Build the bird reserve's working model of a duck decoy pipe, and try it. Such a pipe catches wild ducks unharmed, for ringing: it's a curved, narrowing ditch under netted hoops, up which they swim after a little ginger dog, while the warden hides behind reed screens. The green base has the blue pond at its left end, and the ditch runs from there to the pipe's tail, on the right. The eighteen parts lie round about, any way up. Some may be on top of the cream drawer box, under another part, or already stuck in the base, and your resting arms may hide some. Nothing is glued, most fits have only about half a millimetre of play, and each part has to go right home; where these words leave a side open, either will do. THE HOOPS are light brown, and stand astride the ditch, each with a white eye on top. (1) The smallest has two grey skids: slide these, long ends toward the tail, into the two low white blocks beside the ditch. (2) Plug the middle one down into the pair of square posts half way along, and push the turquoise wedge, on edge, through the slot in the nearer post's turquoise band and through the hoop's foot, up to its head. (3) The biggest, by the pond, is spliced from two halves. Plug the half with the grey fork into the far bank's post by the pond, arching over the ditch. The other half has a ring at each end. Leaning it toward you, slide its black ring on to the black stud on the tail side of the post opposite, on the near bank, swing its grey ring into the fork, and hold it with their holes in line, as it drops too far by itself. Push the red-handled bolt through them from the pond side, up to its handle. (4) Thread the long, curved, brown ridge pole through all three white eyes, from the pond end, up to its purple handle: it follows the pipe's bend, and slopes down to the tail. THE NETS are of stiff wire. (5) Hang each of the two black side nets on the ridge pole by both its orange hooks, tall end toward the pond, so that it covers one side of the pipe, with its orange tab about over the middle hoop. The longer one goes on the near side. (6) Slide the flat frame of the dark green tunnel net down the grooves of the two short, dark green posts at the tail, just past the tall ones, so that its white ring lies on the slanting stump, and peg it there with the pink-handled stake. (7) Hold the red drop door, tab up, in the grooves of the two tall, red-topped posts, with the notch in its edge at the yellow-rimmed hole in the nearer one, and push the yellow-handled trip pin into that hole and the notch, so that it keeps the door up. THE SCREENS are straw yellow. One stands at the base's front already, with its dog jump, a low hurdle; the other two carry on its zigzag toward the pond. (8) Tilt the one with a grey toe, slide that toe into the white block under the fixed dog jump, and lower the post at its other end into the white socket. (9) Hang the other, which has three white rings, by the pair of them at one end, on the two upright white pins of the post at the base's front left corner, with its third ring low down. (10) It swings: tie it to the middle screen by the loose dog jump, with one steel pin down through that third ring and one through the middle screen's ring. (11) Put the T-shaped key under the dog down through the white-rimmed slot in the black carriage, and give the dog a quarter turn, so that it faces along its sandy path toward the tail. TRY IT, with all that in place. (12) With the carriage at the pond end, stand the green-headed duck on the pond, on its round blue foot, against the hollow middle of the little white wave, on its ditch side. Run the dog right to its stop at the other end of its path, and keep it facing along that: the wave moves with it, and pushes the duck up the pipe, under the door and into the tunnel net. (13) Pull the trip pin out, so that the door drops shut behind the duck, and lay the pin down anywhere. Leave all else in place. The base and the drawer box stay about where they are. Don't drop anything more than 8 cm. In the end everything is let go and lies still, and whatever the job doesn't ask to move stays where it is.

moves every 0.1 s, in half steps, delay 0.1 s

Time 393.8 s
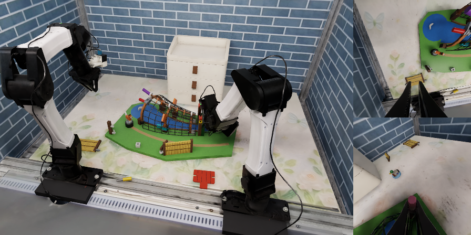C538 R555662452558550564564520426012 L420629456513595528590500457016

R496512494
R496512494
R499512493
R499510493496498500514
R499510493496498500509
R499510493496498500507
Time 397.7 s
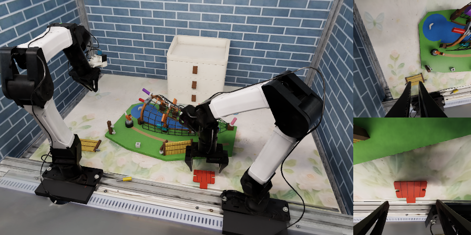C538 R522666388503600492600496493091 L420629456513595528590500457016

R493490527515504505500
R495488526514504502500
R499488523513504501500
R499488522513504501500
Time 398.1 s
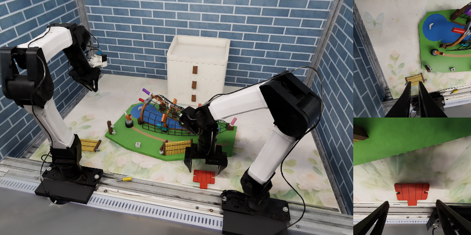C538 R521666389501600493600498493091 L420629456513595528590500457016

R499488522513502501500
R500488520511502500500
R500490515509502500500
R500492511506502501500
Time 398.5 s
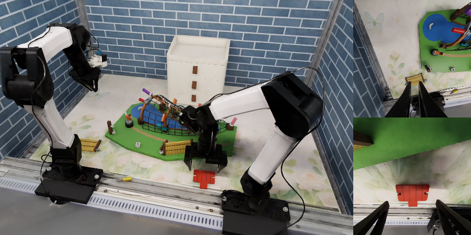C538 R521666390502600497600498492091 L420629456513595528590500457016

R499494508
R497496507
R497498503
R497498501
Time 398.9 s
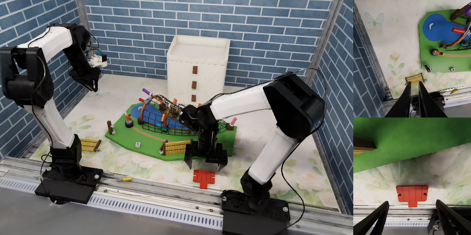C538 R521665391501600499600498492091 L420629456513595528590500457016

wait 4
R498514504
R496524509501500503500
R495532511
R500532504500500500500
R509534495
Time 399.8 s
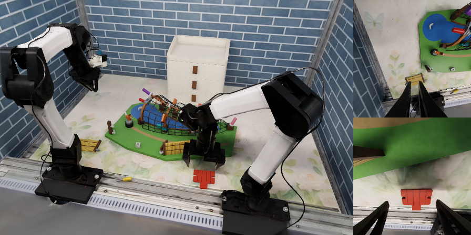C538 R519666394498600502600502491091 L420629456513595528590500457016

R513534490495498496500
R516536489493498495500
R516536487492498492500
R517536486492498492500
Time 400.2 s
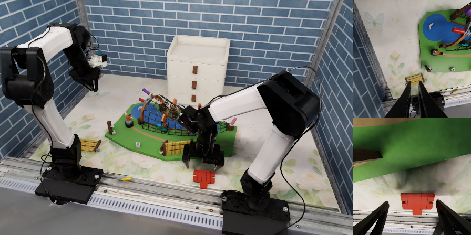C538 R519669394499600502600502490091 L420629456513595528590500457016

R517532486493496495500
R517528486493496495500
R514522487493496495500
R512518488493496495500
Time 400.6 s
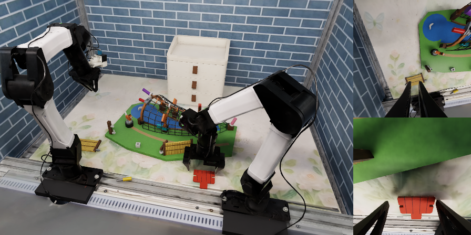C538 R520671394499600501600501490092 L420629456513595528590500457016

R513518486493496495500
R513516486493496495500
R513516486493496495500
R512514488495498496500
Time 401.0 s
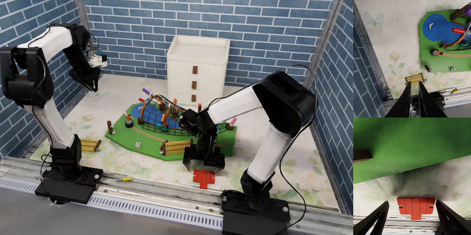C538 R520672393500600500600500491092 L420629456513595528590500457016

R508510491
R504504495
hold
hold
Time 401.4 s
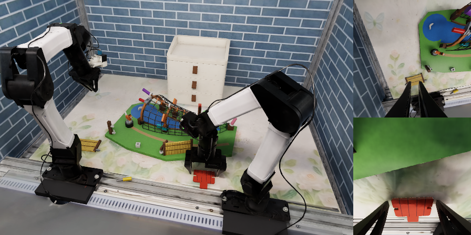C538 R521673392501600499600499492092 L420629456513595528590500457016

hold
R500500500500500500460
R500500500500500500460
R500500500500500500460
R500500500500500500460
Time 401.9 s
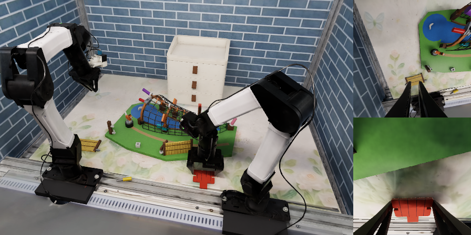C538 R521673392501600499600499492075 L420629456513595528590500457016

R500500500500500500460
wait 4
R508484492495500496490
R516470483492500492490
R492440492489512506490 L517492512503508497521
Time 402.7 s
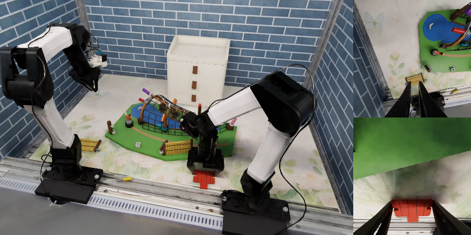C538 R522673391503600497600497492075 L420629456513595528590500457016

R464412508488526523490 L534484523507516494521
R436396542487546540490 L566468539516532489512
R427398558481560549490 L594454554522544485500
R435408565476566551490 L620442556528554481500
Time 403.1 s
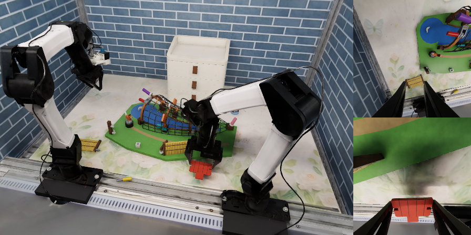C538 R516660398488599495596511474075 L426625460518593531585501447036

R439416565471564553490 L631436555530556480500
R445416568468562554490 L638434544530558480500
R447408573466562557490 L641434537528558480500
R456394586469560561490 L643434527529558478500
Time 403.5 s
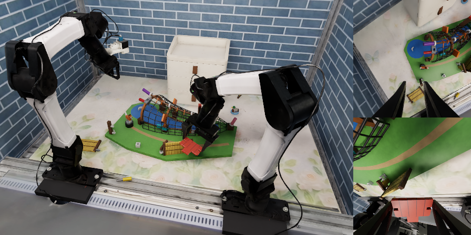C538 R512649410465593493580526446075 L444617465533588535569503428036

R464386593470560563490 L644434519527558477500
R478380595472556564490 L645432508527558477500
R488378593474552565490 L646430500527558477500
R501374588474546565490 L644430488528556475500
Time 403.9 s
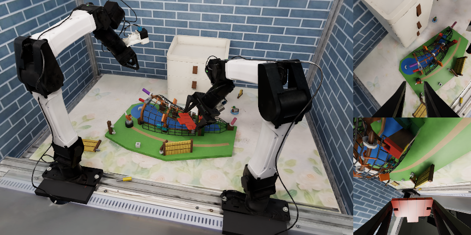C538 R511633429436577500544537418075 L467606467553578534544509410036

R510372587476542566490 L645430478528556475500
R523370582478536565490 L641430467526556474500
R532370577480532566490 L640428463526556474500
R539376567485528559490 L637430455527556473500
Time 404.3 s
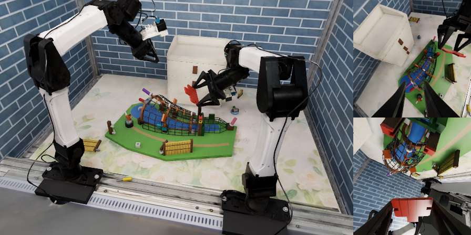C538 R519617445419558513512538408075 L488596461568568526519518403036

R541384557490524554490 L634432447527556473500
R531406540494516543490 L629442445525550474500
R523424527496508533490 L623448447522544475500
R506448516499502523490 L599470462515532480500
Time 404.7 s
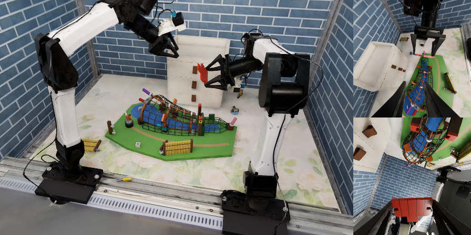C538 R528606453412542523492535407075 L506588451580558514497528404036

R497462507499498517490 L578488477510522487500
R491472500501496513490 L550494491506514492500
R491474500502496512490 L531494498504508491500
R492474503502498510490 L522488501504506491500
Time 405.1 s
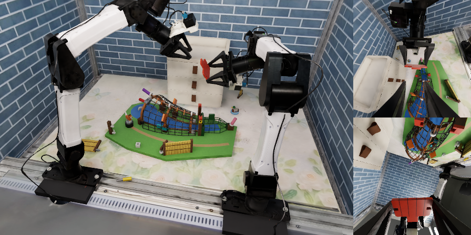C538 R528604454411540523491534407075 L513588449582556510491530405036

R492476503500498509490 L519486497504506491500
R494478504501498507490 L517490496503506493500
R495484502502498505490 L517490496503506493500
R496492498 L515492496502506494500
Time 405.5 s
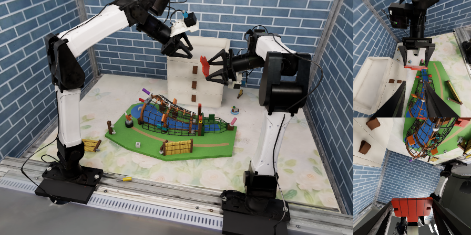C538 R528601455410536523490535407075 L514587449583554510491531405036

L512496497
L507500499
L504502502
hold
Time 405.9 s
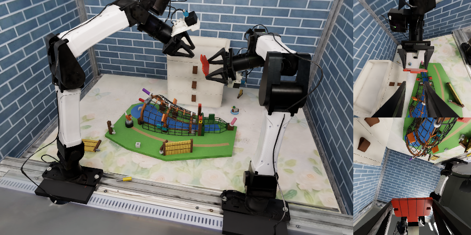C538 R528601455409536523490534407075 L516586448585553508489532406036

hold
hold
hold
hold
hold
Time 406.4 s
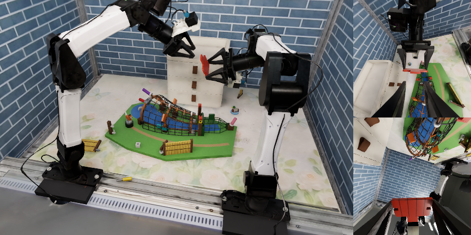C538 R528601455409536523490534407075 L516586448585553508489532406036

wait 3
L506504501
L514508504
L521512502
L523516503
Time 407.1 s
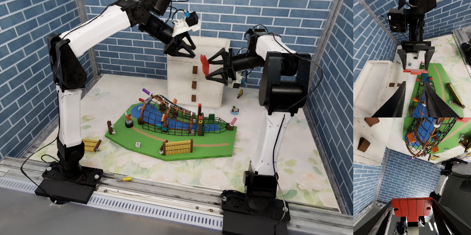C538 R528601455409536523490534407075 L517587448584553507488532406036

L523516503
L522516505499498497500
L517514507
L516520509
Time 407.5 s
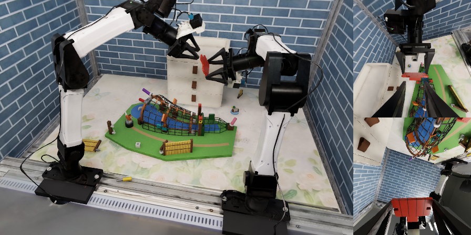C538 R528601455409536523490534407075 L520587448586551507488533406036

L515526506497496503500
L515528505496496505500
L515530505496496505500
L515530506496496505500
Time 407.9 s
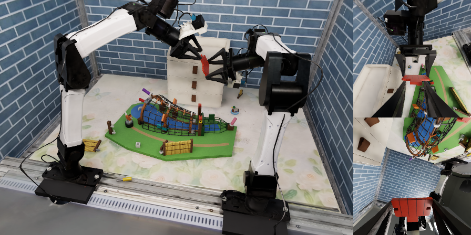C538 R528601455409536523490534407075 L522589448586552506487532406036

L514526508497494503500
L510522507497494503500
L506518507498494504500
L502520505498494504500
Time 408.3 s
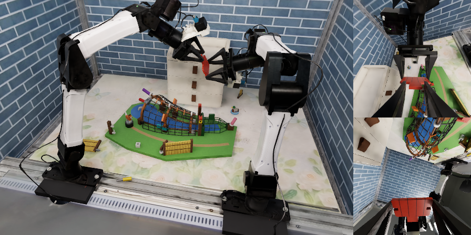C538 R528601455409536523490534407075 L524590448586551505487532406036

L501520507498494504500
L501520507498494506500
L499518506498496504500
L500514504
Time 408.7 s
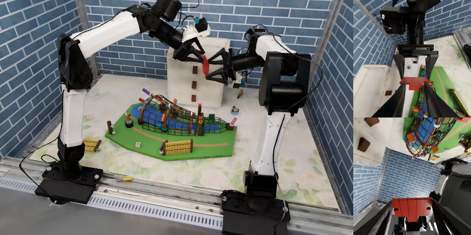C538 R528601455409536523490534407075 L524591449585552506488532406036

L499512502
L499504502
hold
hold
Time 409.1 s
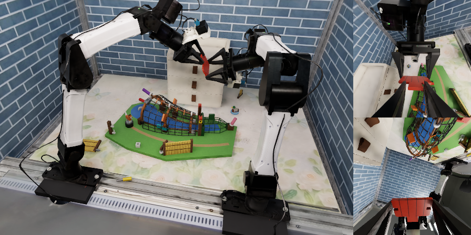C538 R528601455409536523490534407075 L524593449585553507488531406036

hold
L500498500500500500464
L498498499500500500464
L499498502500500500475
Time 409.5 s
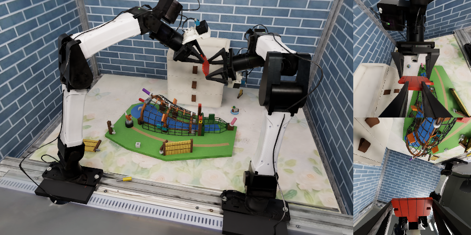C538 R528601455410536523490534406075 L524593449585553507488531406025

L499498502500500500475
L499498502500500500475
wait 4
R500500500500500500516
R500500500502500501516
R500500500502500501514
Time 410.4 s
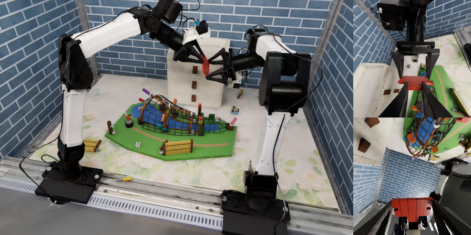C538 R528601455409536523490534406089 L524593449585553507488531406025

hold
R499494502 L499496497
R499494502 L499496497
R506494496500498500500
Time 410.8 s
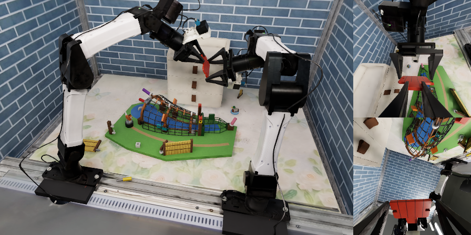C538 R528602455409536523490533406090 L525593449585553507488531406025

R514492488
R523488482
R532482481497496501500
R540476474506492496500
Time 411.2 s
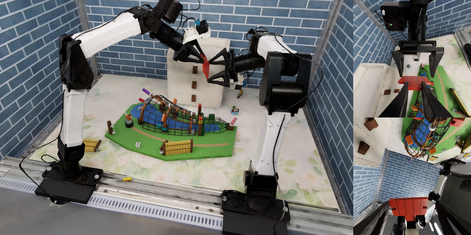C538 R531601453410537523490533406090 L524593449584553507488531406025

R542478468512488492500
R530478450532478481500
R515472435549470471500
R492472418562462462500
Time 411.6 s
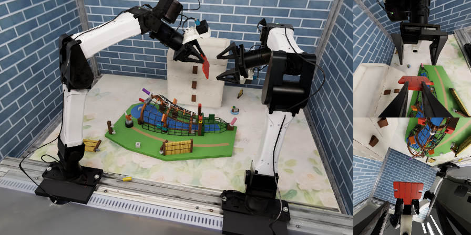C538 R536596448411540523499547412090 L524593449584553506488531406025

R479466404572456455500
R474476393577454448460
R471498391573452447460
R483534394563450440460
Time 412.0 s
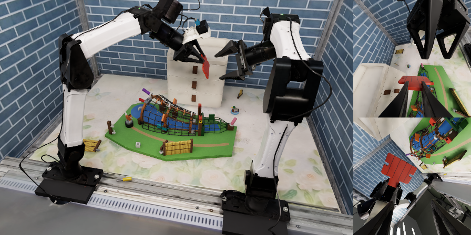C538 R532588431417551523528574439051 L524593449584553507488531406025

R495554402559450434479
R513580405549450427487
R524600404542450424500
R532610411533448423500
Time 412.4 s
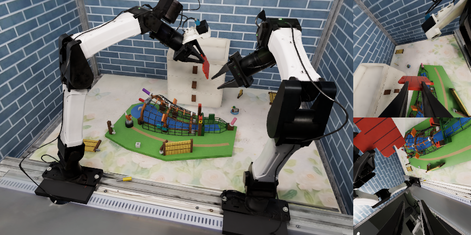C538 R529596412430569520563572472030 L524593449584553507488531406025

R536616417529446423500
R515592435532438436500
R495570450538432447500
R463528471548428469500
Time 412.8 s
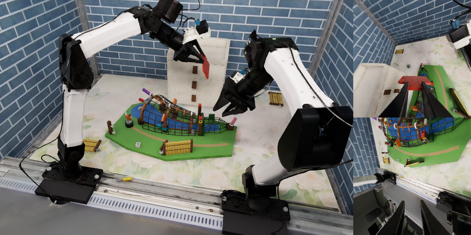C538 R529611397449585513586551506030 L524593449584553507488531406025

R439502485555426484500
R415478496558426503500
R399468502557426514500
R380466505558424523500
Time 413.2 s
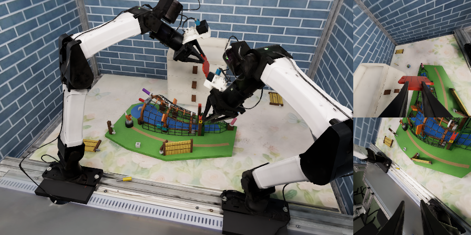C538 R518610390445582513574541553030 L524593449584553507488531406025

R364464507556424531500
R397472512542446525500
R436480518527470518500
R469486517515488511500
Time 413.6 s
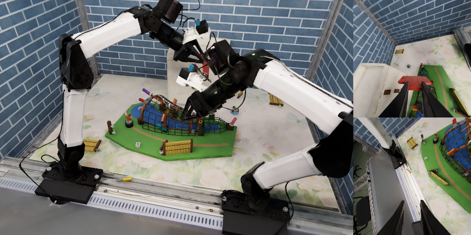C538 R504608389433573510549533581030 L524593449584553507488531406025

R482492512508494508500
R486496507505496504500
R489498506
R491500505
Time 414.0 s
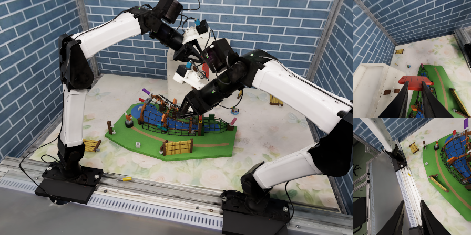C538 R503607390431571512547532582030 L524593449584553507488531406025

R494502504
R495502502
hold
hold
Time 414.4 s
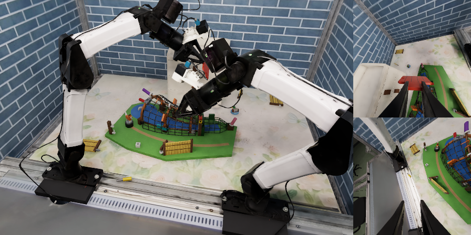C538 R502607391430571512546532583030 L524593449584553507488531406026

hold
hold
R452502495511476509500
R404504491524454519500
R369524496532442527500
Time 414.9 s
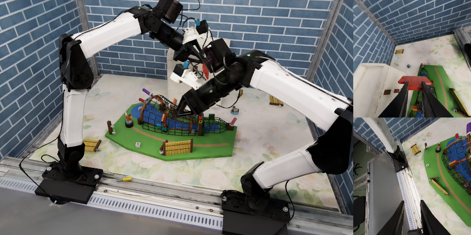C538 R497608390428569507537530588030 L524593449584553507488531406026

R362538508538440532500
R371552516540448535500
R380560520541450535500
R394572519541454537500
